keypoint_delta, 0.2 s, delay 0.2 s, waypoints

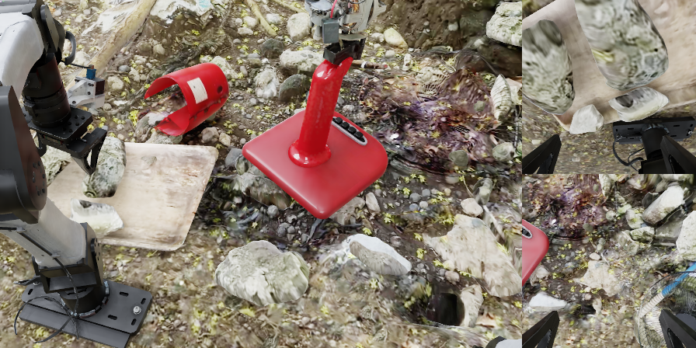R 419 486 440, 12 88 46, 96 1 -27, 95. L -315 642 534, -5 99 -9, 92 1 -40, 94. Camera 779, 0 79 62, 100 0 0

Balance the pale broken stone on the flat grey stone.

R500500500 L471503546491508509477490496
